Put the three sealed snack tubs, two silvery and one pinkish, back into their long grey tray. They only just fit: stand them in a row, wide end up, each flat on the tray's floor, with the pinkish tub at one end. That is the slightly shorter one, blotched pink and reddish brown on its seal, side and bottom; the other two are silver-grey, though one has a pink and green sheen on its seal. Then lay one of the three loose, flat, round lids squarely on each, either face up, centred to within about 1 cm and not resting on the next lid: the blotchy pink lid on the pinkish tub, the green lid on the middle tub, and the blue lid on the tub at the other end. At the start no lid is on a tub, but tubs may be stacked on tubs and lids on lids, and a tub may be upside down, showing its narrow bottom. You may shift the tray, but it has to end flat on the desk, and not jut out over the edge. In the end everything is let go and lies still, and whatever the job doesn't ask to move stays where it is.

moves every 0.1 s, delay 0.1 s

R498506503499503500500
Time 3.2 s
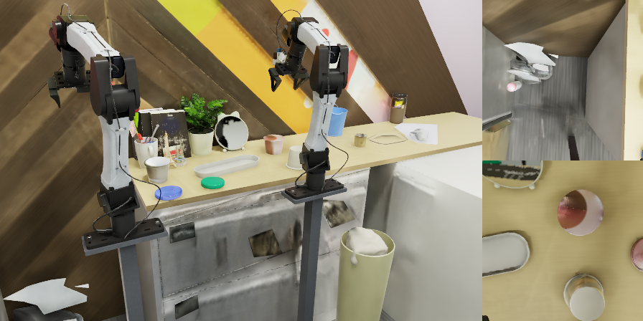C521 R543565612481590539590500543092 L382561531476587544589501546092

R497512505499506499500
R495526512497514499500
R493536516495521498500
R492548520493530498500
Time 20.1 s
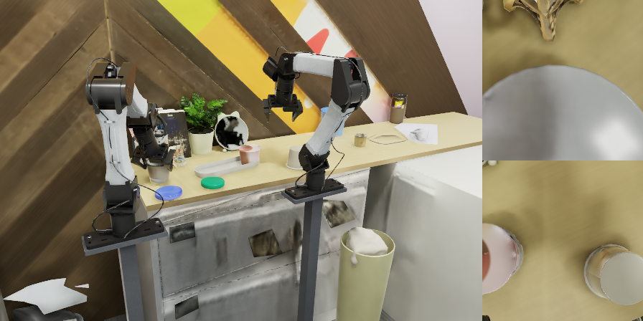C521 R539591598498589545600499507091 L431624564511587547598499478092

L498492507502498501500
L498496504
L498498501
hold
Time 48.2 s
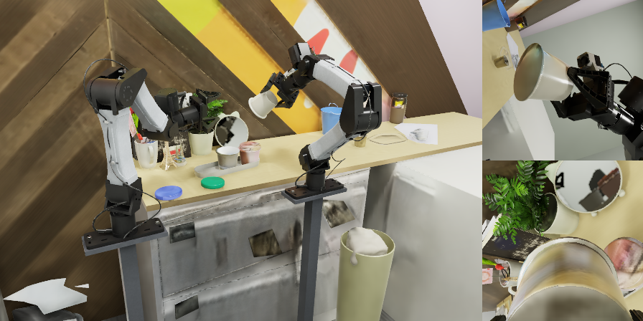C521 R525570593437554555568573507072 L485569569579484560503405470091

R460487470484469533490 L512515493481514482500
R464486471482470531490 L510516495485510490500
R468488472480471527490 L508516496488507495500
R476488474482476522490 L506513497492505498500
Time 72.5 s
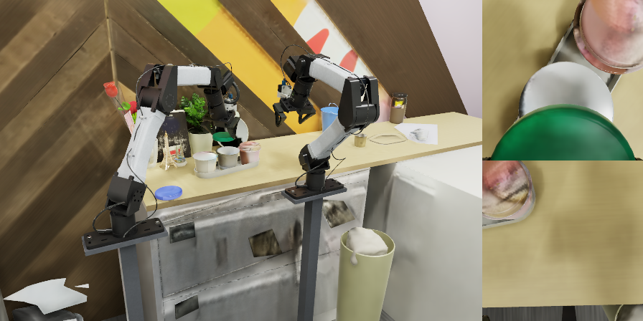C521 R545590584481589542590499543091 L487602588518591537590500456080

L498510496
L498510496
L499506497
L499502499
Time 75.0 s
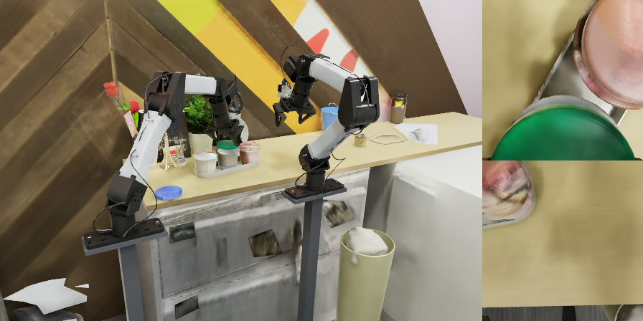C521 R545590584481589542590499543091 L490612594518592536589500455080

L505507497
L505506498
L504505498
L504504498
L503500498
L502498499
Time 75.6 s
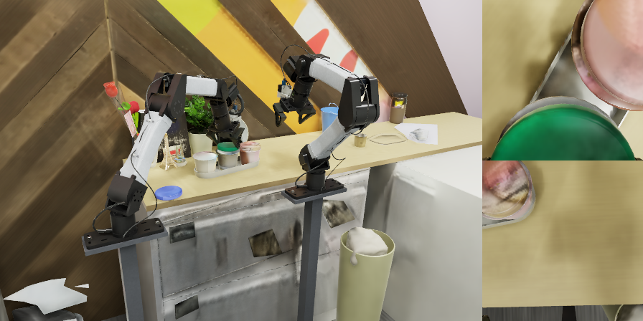C521 R545590584481589542590499543091 L491614593518592534589500455080

hold
hold
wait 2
L500499500501500500514
L500499500501500500513
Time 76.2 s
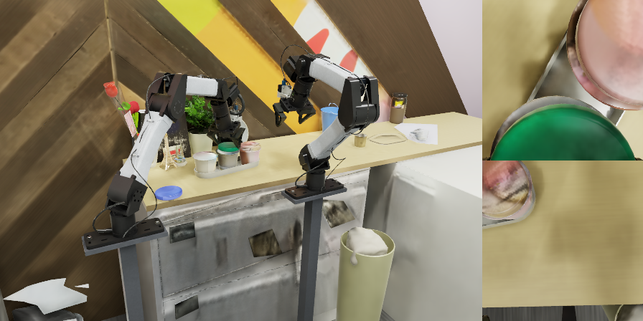C521 R545590584481589542590499543091 L491614593518592534589500455080

L500499500500500500510
hold
hold
hold
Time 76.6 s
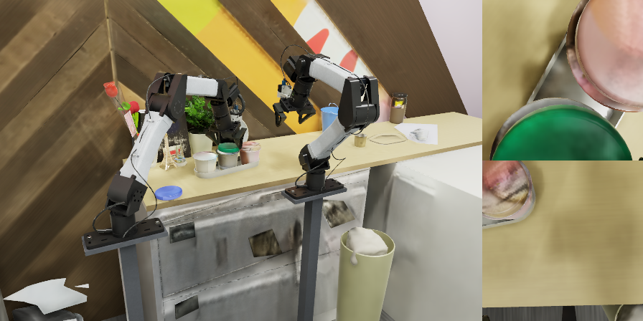C521 R545590584481589542590499543091 L491614593518592535589500455091

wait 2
L498498501
L497498502
L498487504502499499500
L499476505
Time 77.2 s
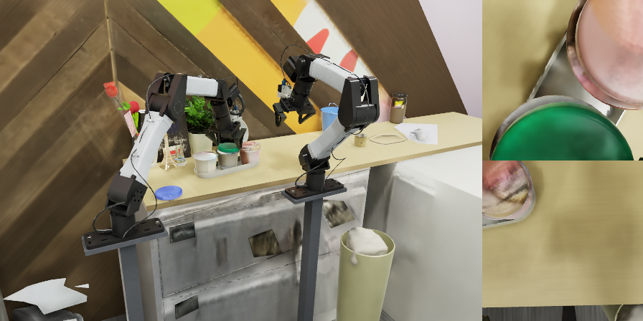C521 R545590584481589542590499543091 L491614593518592534589500455091

L497457507503499498500
L495443510505498497500
L479464486502498499500
L464489462498499501500
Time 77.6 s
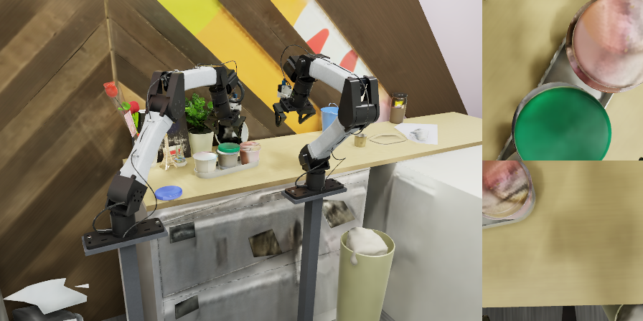C521 R545590584481589542590499543091 L490601592518592535589500455091

L450505442494499503500
L447499440496499502500
L447497442498499501500
L449502441497501501500
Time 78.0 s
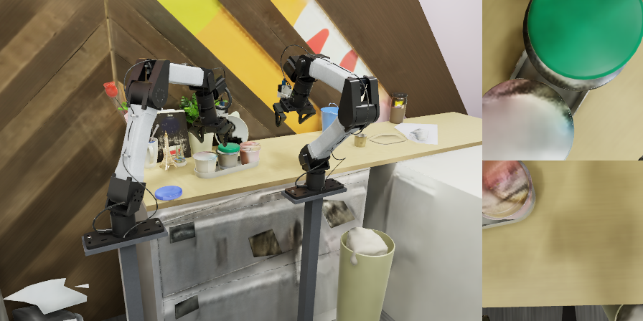C521 R545590584481589542590499543091 L476605572513596526590500457091

L449505440497501501500
L449506440497501501500
L450505441497502501500
L450506442497502501500
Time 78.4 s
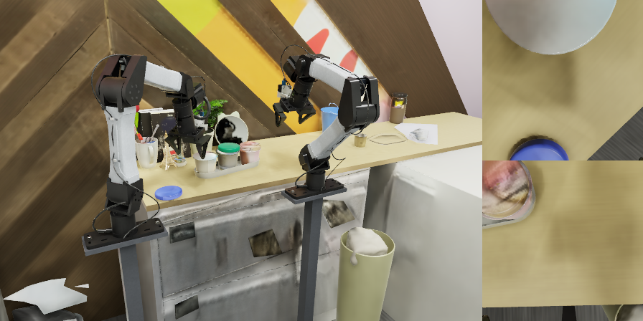C521 R545590584481589542590499543091 L459608550509598520591500458091

L453509443496502501500
L457512446496502501500
L472518465498503500500
L485523481499504500500
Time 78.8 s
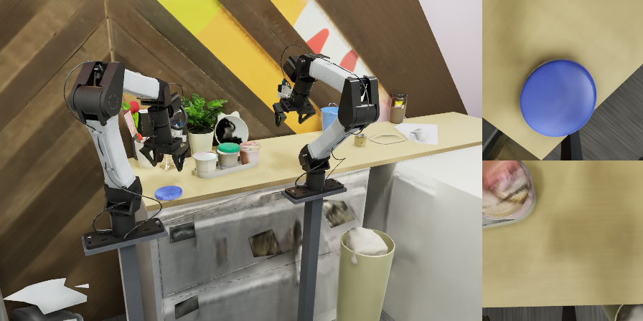C521 R545590584481589542590499543091 L444612531506599515592500460091

L495517493500504499500
L497508496
L499501500
hold
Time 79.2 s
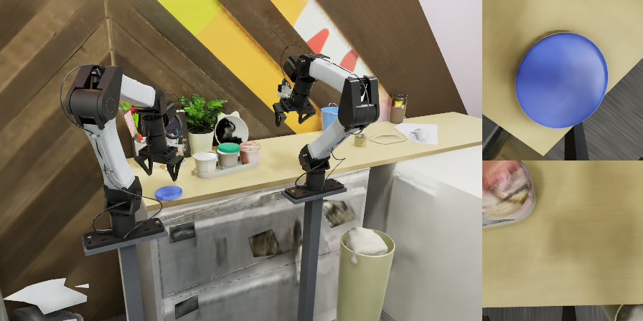C521 R545590584481589542590499543091 L441617527506599513591500457091

hold
L498503501501502498500
L498507500499504499500
L498512499499508500500
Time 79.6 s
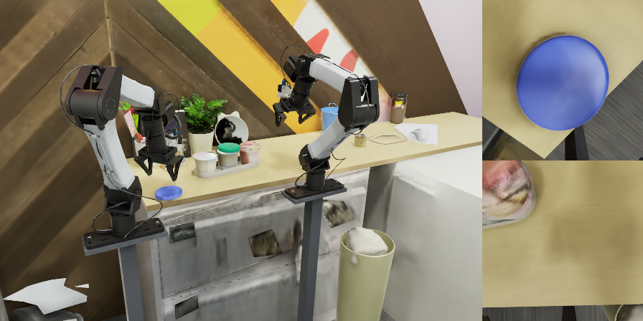C521 R545590584481589542590499543091 L441617528507599514590500457091

L498515500499512500500
L498526499498512500500
L498534498498510500500
L499538495497507500500
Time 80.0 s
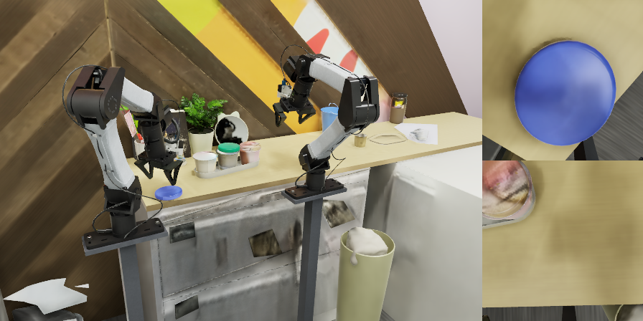C521 R545590584481589542590499543091 L441622529509598516586501449091

L499534494496504500500
L499523495496502500500
L503515500497502500500
L508509505
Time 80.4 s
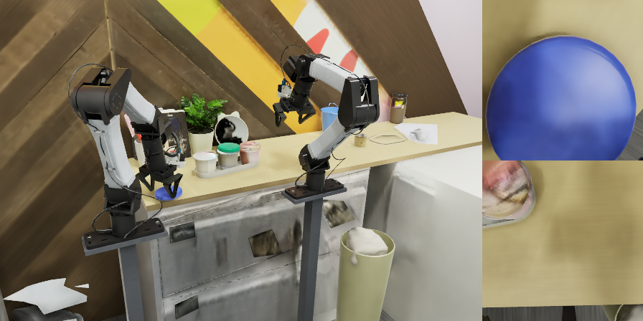C521 R545590584481589542590499543091 L440631529509599514584500445091

L510508507498502500500
L508504505
L508500509
L508496512
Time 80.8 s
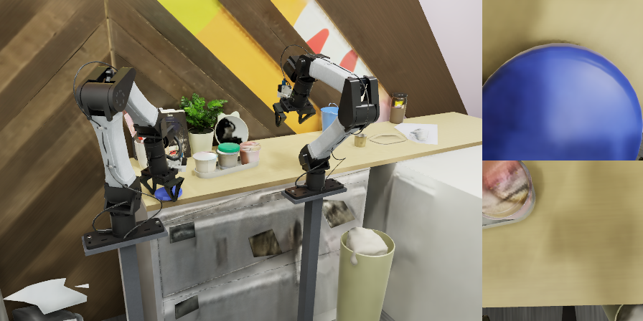C521 R545590584481589542590499543091 L441634529509599511583499444091

L509495515
L509495516503499499500
L509495517503499499500
L508495515
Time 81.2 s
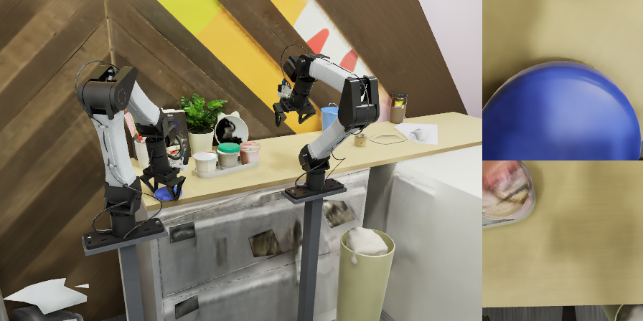C521 R545590584481589542590499543091 L442634531509599511583499444091

L507495512
L506496510
L506496509
L505496509
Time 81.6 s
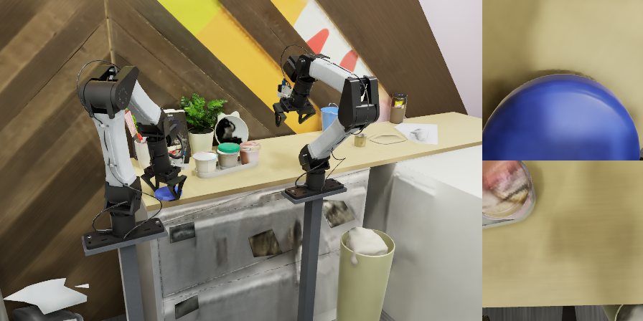C521 R545590584481589542590499543091 L443634532509599512583499444091

L505496509
L504497507
L502499504
hold
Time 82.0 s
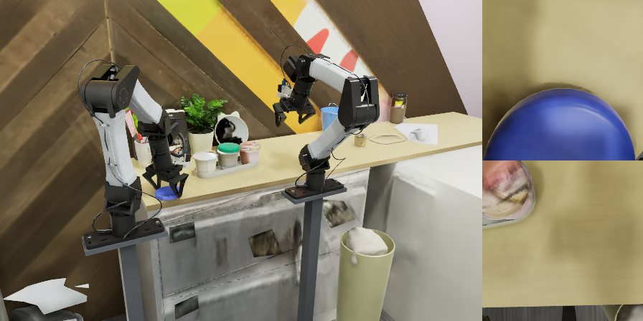C521 R545590584481589542590499543091 L444633534510599513583499444091

hold
hold
L500499500500500500468
L500500500500500500468
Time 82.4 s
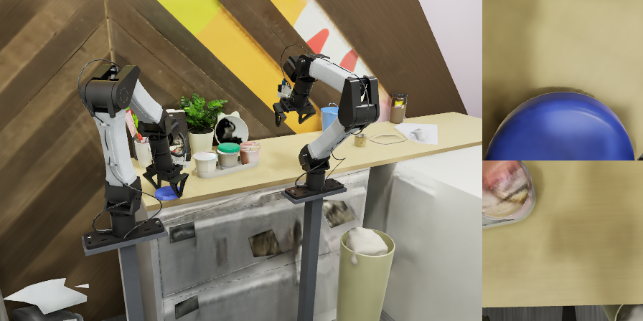C521 R545590584481589542590499543091 L444633534510599513583499444085

L500500500500500500481
L500500499500500500481
L500500499500500500481
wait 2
L500491500
L500483500
L503466506
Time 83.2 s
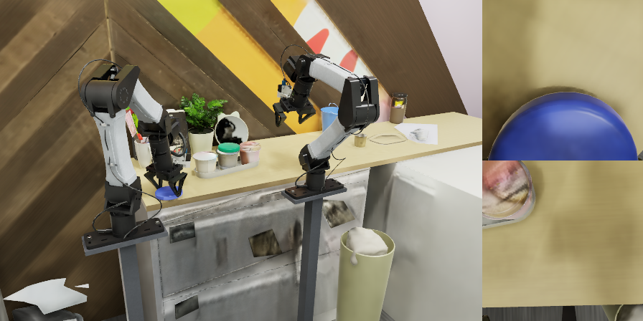C521 R545590584481589542590499543091 L444633534509599512583499444079

L507453514503500499490
L516444529505500499490
L521442538504500499490
L525446544
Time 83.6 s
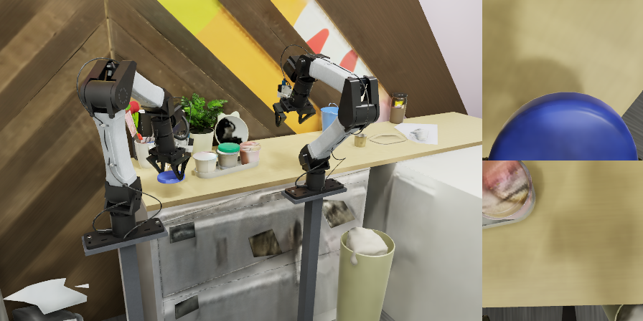C521 R545590584481589542590499543091 L448617539510599512583499444079

L526452546
L529463552
L532471557
L531489555
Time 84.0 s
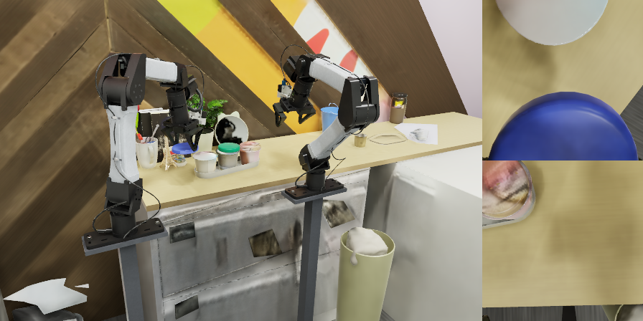C521 R545590584481589542590499543091 L458601557511599513582498443079

L529502551
L518515532
L508522516
L500516504
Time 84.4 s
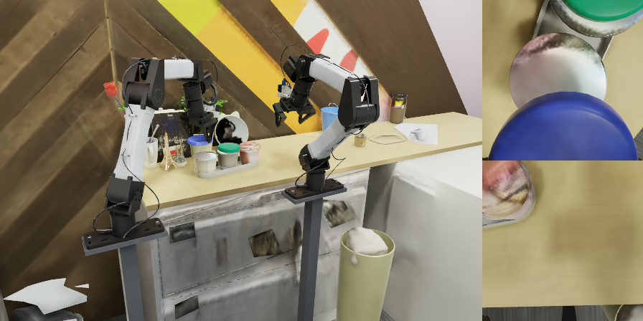C521 R545590584481589542590499543091 L467601572511599513582498443079

L497510500
L496510495497499502490
L496510495497500502490
L496510495497500502490
L496510495497500502490
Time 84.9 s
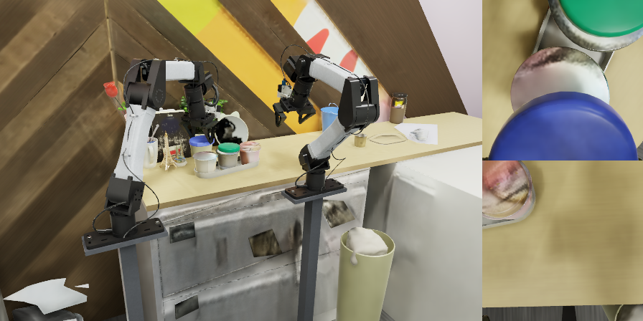C521 R545590584481589542590499543091 L468602574512598515583499444079

L496508496
L497505498
L498502500
hold
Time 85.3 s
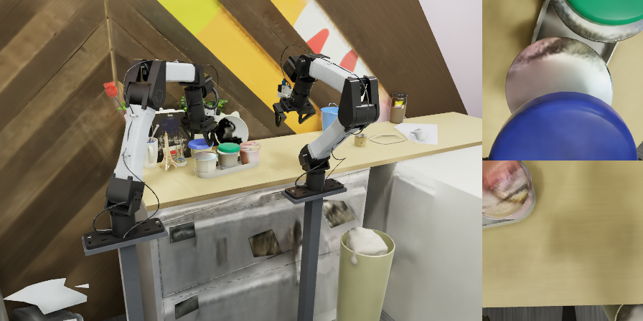C521 R545590584481589542590499543091 L467604573510599512583498444079

hold
L503501506
L507501511
L508506515
L508506514
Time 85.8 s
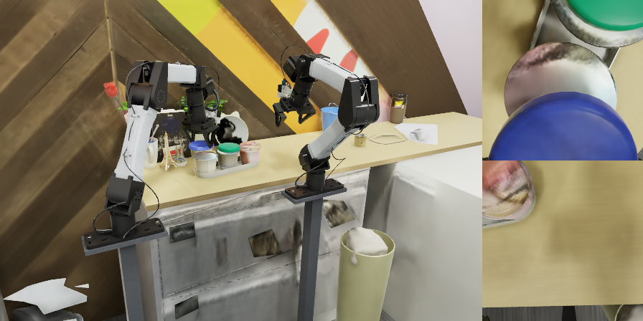C521 R545590584481589542590499543091 L468607574509599511583498444079

L508505512
L508503512503500499490
L507499510503500499490
L506498507503500499490
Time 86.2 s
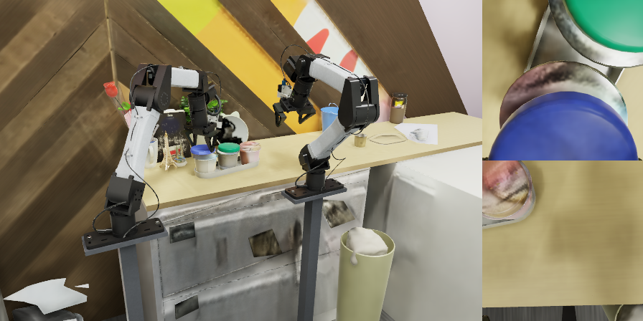C521 R545590584481589542590499543091 L469611576509599510583498444079

L506499506504500499490
L506501505503500499490
L504505500
L502507498
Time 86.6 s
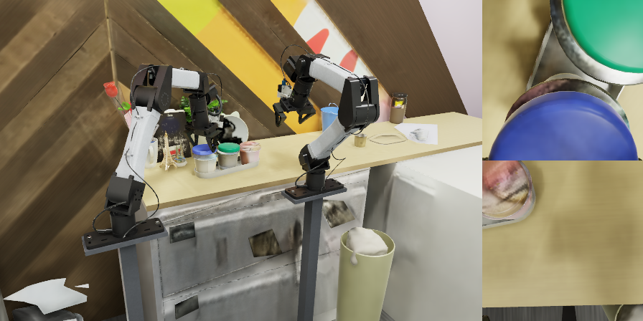C521 R545590584481589542590499543091 L470612579510599513583499444079

L502505498
L502502498
L502501499
L502501498
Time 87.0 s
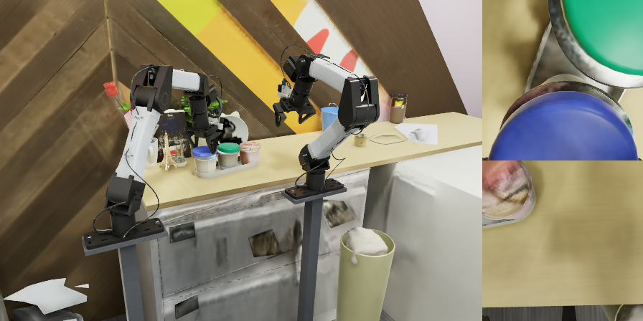C521 R545590584481589542590499543091 L470613578509599513583499444079

L502500498
L502500498
L502499499
L502499499
hold
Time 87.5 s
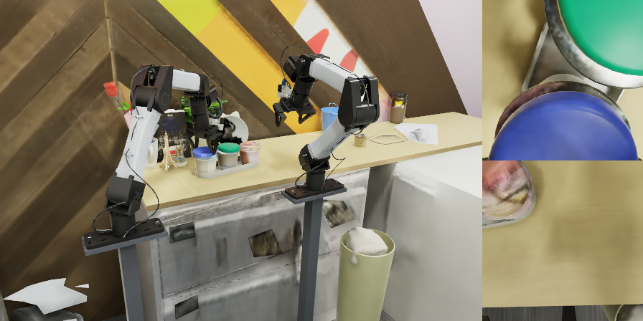C521 R545590584481589542590499543091 L470614578509599512583499444079

hold
hold
hold
L500499500500500500514
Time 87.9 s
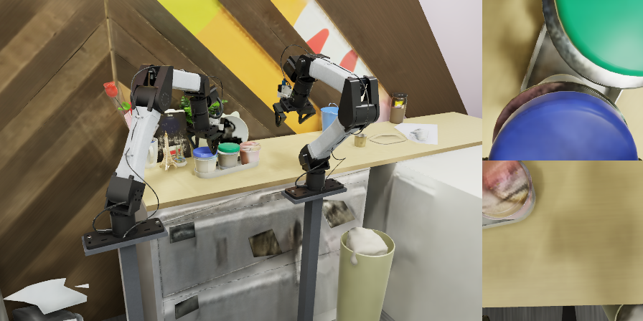C521 R545590584481589542590499543091 L470614578509599512583499444079

L500499500500500500513
L500499500500500499511
hold
hold
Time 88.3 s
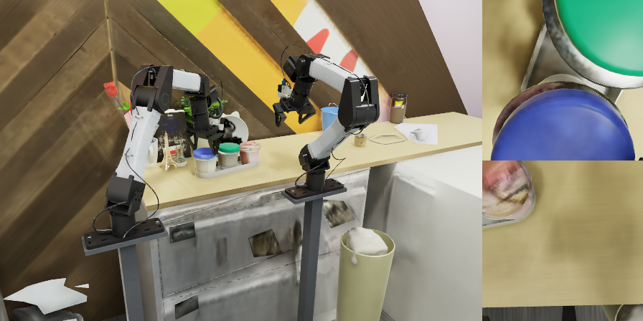C521 R545590584481589542590499543091 L470614578509599512583499444091

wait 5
L500490502501500500500
L501480504502500499500
L502464504503500499500
L504452507505499498500
L512437504511494494500
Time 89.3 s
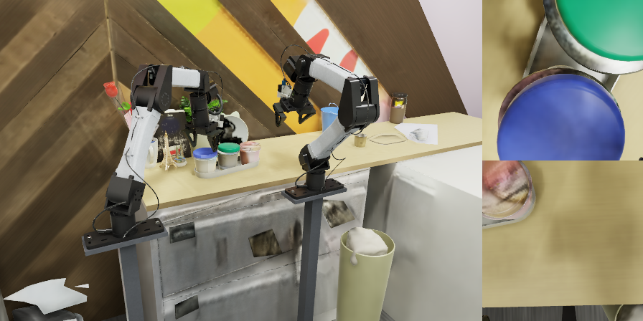C521 R545590584481589542590499543091 L470608577509599511583499444091

L519428501515489491500
L527428494519484490500
L532425492524480488500
L530446491523478489500
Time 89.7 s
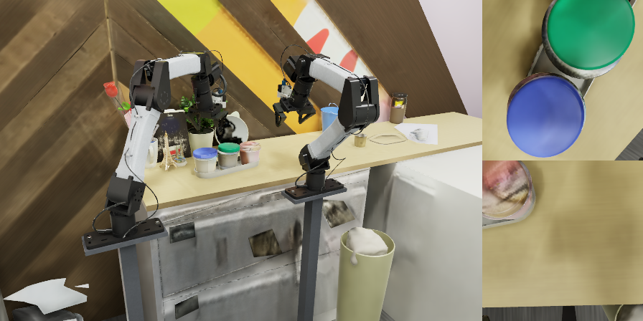C521 R545590584481589542590499543091 L477591577515596526587499452091

L522474488519477492500
L512496490512479496500
L505503493508482499500
L498497498506487500500
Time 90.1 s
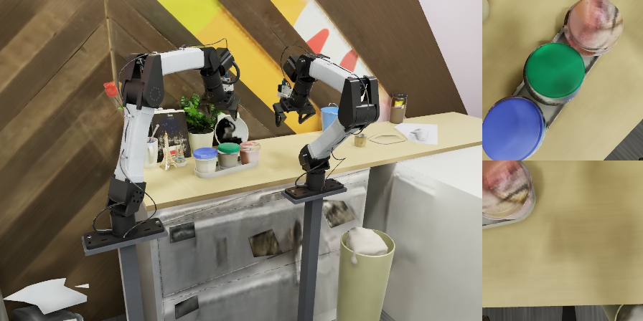C521 R545590584481589542590499543091 L487583574517586547594499467091

L495490500505492500500
L494487500505495499500
L496487500504497499500
L497489499503498500500
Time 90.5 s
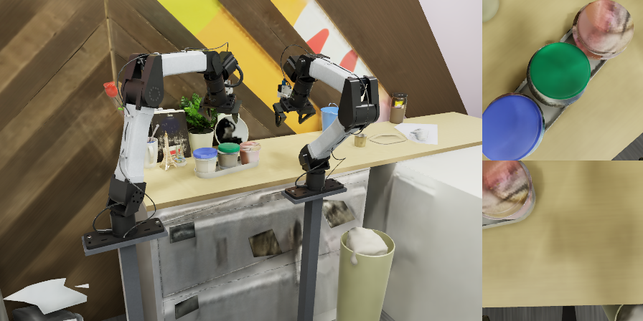C521 R545590584481589542590499543091 L487584574514585551597500474091

L497490499503498500500
L498490499
L499492499
L500496499
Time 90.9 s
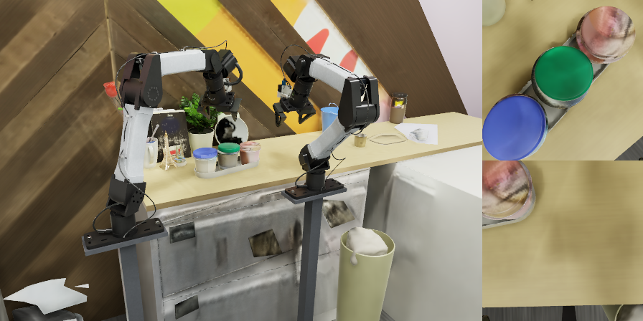C521 R545590584481589542590499543091 L486582574513584553597500476091

hold
hold
hold
hold
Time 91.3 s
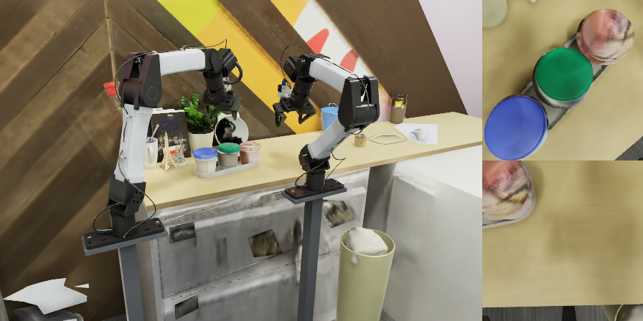C521 R545590584481589542590499543091 L486581573513584553597501476091

hold
hold
hold
hold
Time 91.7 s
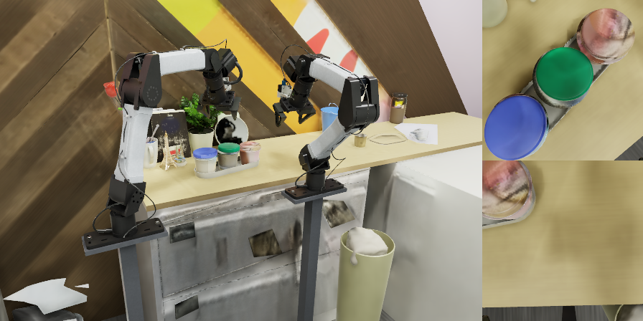C521 R545590584481589542590499543091 L486581573512584553597501476091

hold
hold
hold
hold
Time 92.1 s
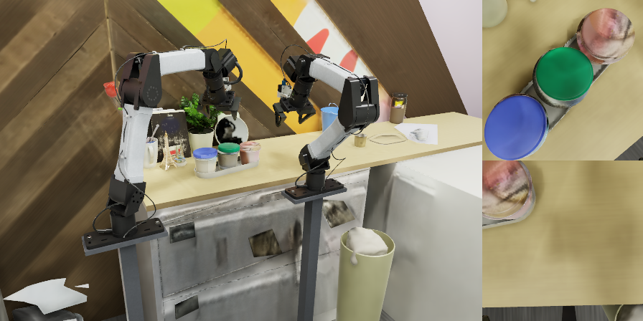C521 R545590584481589542590499543091 L486581573512584553597501476091

hold
hold
hold
hold
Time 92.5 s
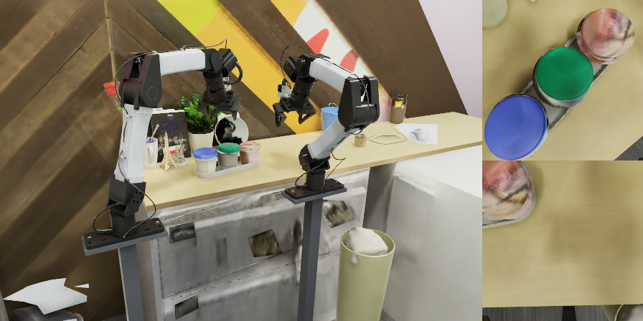C521 R545590584481589542590499543091 L486581573512584553597501476091

done
